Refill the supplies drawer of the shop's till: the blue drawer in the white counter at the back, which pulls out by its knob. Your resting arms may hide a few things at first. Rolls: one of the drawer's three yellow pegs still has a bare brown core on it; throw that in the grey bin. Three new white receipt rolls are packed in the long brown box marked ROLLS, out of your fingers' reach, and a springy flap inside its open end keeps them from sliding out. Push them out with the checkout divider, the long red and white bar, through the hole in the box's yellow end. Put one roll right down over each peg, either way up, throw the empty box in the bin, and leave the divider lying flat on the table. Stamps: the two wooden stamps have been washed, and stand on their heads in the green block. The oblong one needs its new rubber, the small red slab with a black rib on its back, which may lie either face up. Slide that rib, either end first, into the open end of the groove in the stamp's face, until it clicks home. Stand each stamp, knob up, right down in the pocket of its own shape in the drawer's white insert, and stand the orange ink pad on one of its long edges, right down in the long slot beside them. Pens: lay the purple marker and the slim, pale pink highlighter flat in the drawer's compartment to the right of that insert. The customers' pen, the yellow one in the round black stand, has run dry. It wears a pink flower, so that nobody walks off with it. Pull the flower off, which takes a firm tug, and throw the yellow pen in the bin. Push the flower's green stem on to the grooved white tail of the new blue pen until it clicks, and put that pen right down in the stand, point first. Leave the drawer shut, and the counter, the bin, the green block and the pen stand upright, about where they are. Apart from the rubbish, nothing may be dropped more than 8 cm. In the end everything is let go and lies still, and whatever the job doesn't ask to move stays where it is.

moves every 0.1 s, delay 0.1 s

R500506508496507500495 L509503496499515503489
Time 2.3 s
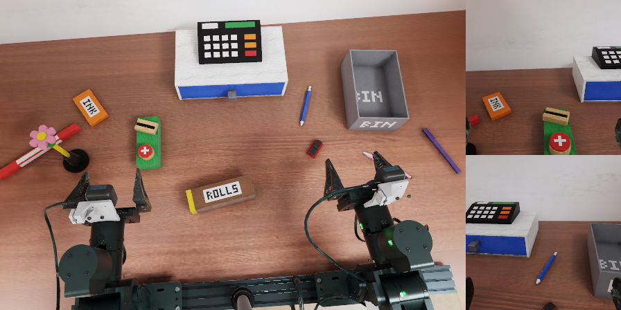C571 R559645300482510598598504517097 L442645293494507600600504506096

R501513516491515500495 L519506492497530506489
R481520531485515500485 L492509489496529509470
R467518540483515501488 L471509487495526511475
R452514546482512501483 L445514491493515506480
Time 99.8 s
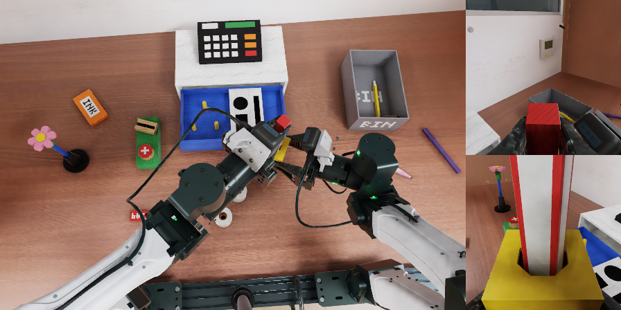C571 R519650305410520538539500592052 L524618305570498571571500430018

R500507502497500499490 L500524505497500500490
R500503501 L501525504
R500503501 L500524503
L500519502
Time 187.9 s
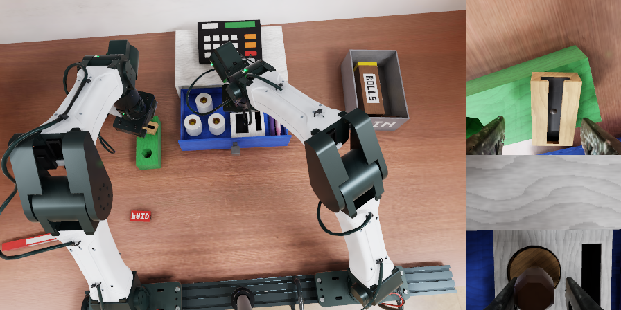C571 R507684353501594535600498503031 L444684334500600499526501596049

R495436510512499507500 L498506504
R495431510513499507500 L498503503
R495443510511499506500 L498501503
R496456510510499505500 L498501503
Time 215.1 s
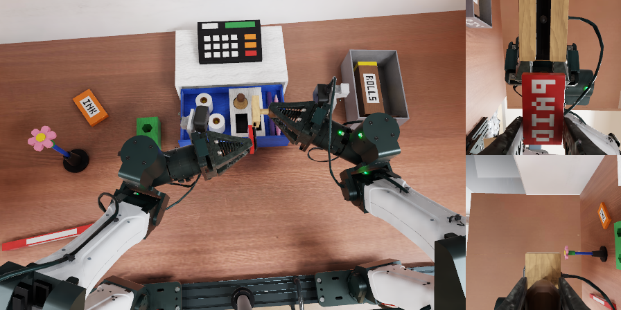C571 R518632321411498546498600501021 L508631302596500527499400501025

hold
hold
hold
R499500498500497500490
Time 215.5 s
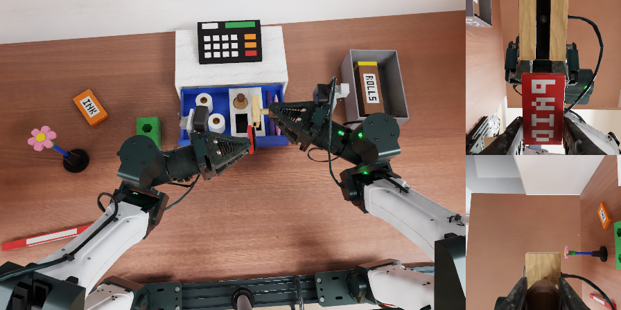C571 R518632321411498546498600501021 L508631301596500527499400501025

R498500495500496499490
R497500492500493499490
R496500489500492499490
R496498490501492500490
R496498492501494500490
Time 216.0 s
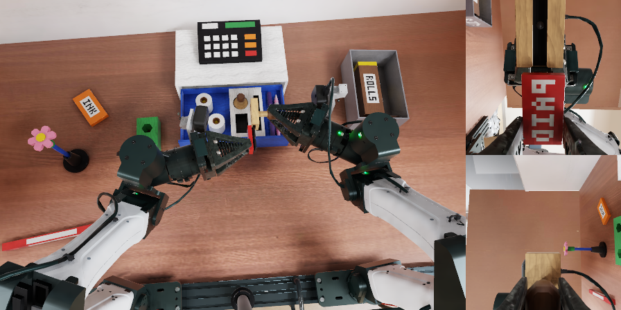C571 R517632320410499543499600500021 L508631301596500527499400501025

R498499494501495500490
R498499495500496500490
R499500496500496500490
R499500497500497500490
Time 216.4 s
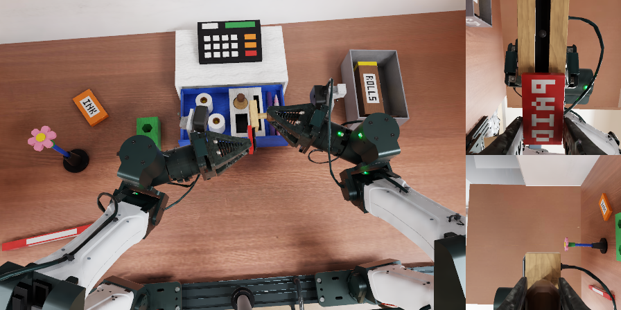C571 R516632319409498541499600501021 L508631301596500527499400501025

R499500497
R499500497
R499500497
R499500498
R499500498
R499500498
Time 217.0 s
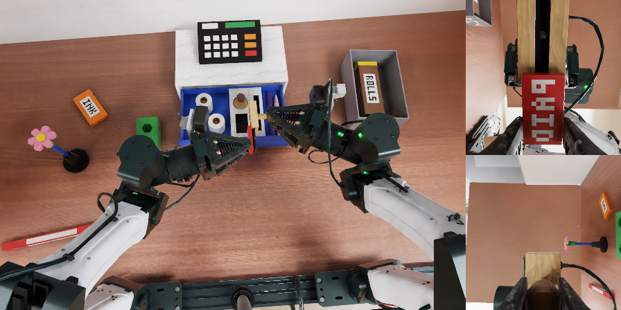C571 R516632319408498540498600501021 L508631301596500526499400501025

R499500498
hold
hold
hold
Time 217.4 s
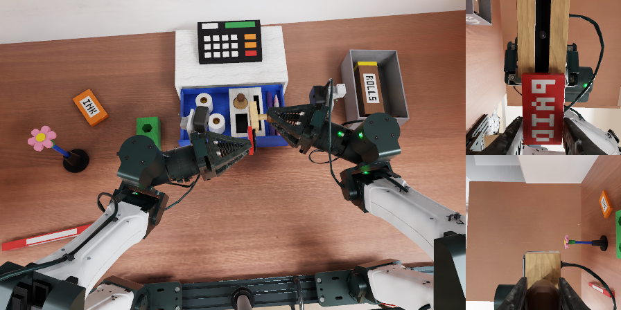C571 R516632319408498539498600501021 L508631301597500526499400501025

L499501503
L498501504502500500490
L498501509
L498499513
R501498503 L499499514
R501498504 L500499513
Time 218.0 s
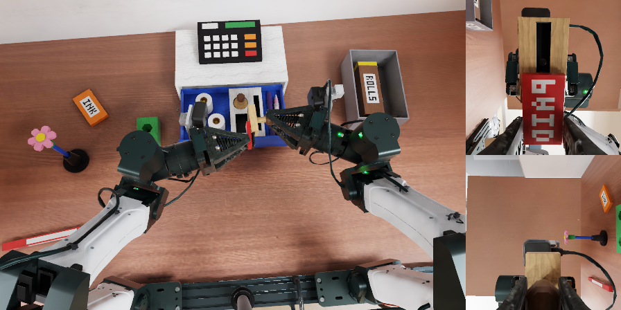C571 R516632318407498537498600501021 L508631305596499526499400500025

R501498503 L500499513
R500498501 L499499514
L498499515501499500490
R499498499 L498499516
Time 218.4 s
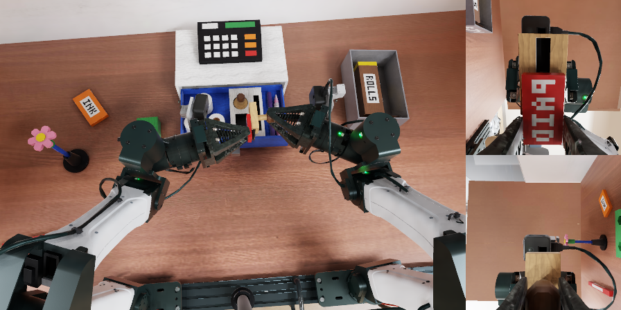C571 R517632319408498540498600500021 L508631308597499525499400500025

R497499493500496499490 L495498521501494500490
R494499488500492499490 L492497524501490500490
R493499482501490500490 L489496526502487500490
R491498477502487500490 L487494531502485500490
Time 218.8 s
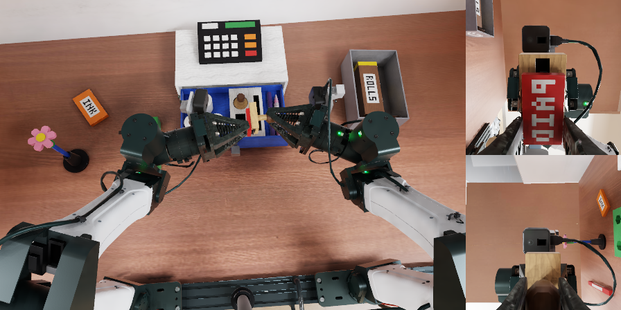C571 R516633319408499538499600499021 L507632312596500527499400501025

R490500474501486500490 L486494533502484500490
R489502471500484500490 L484495535502483500490
R488503469500483499490 L484495535502483500490
R487504468499482499490 L484496535502482500490
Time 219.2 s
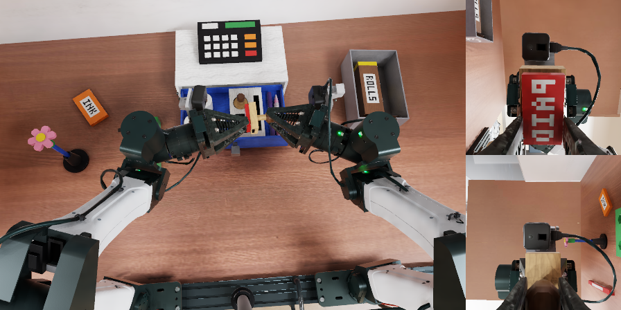C571 R516632319408498539499600501021 L507631313596499528499400500025

R487504467499482499490 L484496534502482500490
R487503467500482499490 L483495534502482500490
R487503467500482499490 L483495534502482500490
R487503467500482500490 L483495534502482500490
R487503467500482500490 L483495534502482500490
R487503467499482499490 L483495534502482500490
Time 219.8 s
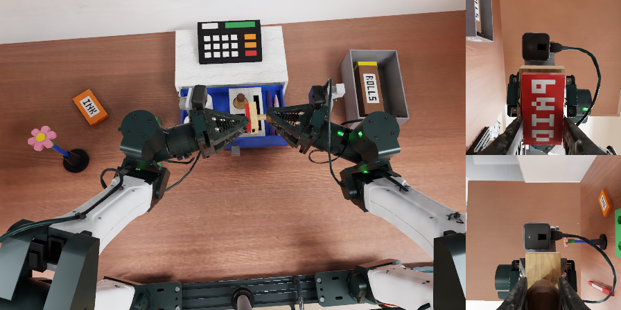C571 R516632319408498539498600501021 L507631313596499527499400500025

R487505467498481499490 L483497533501482500490
R487504467499481499490 L483497533501482500490
R487503467500481499490 L483496533502482500490
R487503467500481499490 L483496533502482500490
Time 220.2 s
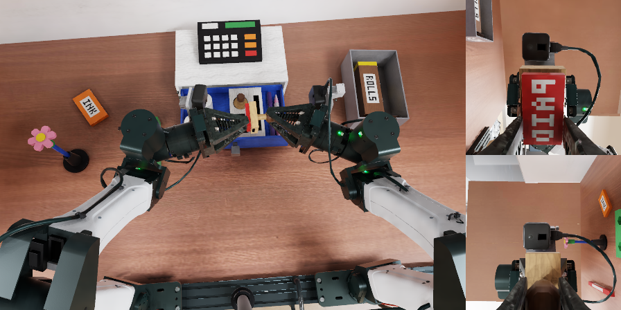C571 R516632319408499539499600500021 L507631313596499527499400500025

R491503475500486500490 L488496525502486500490
R494502483500491500490 L493497517501491500490
R498502491500496500490 L496498509501496500490
R501501500500500500490 L500500500500500500490
L501500499
R501501501 L501500499
L500501500500500500514
L498501501500500500510
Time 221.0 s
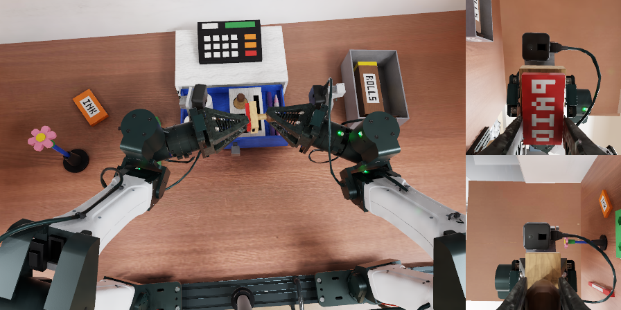C571 R516632319408498539499600501021 L507631313596499527499400500025

L498501500500500500512
R502500503 L498501500
R503499504 L488501495
R502498503 L478502490499502500500
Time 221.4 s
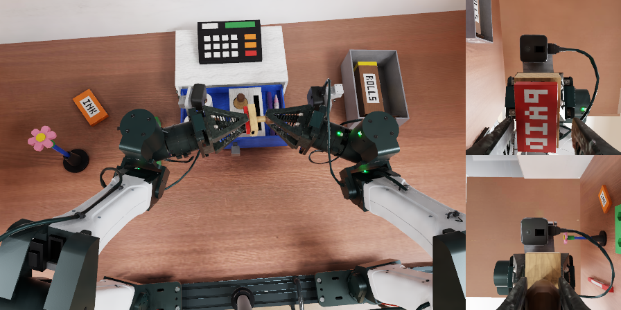C571 R516633318407499537499600500021 L506631314596499529499400500037

R506498504503504498490 L465506502503496505508
R511498505507505497490 L459510511507491509508
R508504526509513488490 L455516534507483515519
R503510545510520480490 L453519554506477520516
